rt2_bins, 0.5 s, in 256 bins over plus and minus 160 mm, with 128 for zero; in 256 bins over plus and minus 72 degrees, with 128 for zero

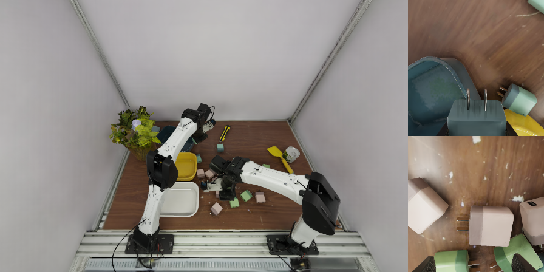R 200 -20 69, -3 13 -99, 100 2 -2, 68. L 476 107 146, 32 4 -95, -74 -61 -28, 40. Camera -49 58 799, 64 2 -77, 0 -100 -2

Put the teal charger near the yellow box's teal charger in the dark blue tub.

0 123 126 130 129 131 129 68 193 210 122 135 96 163 201
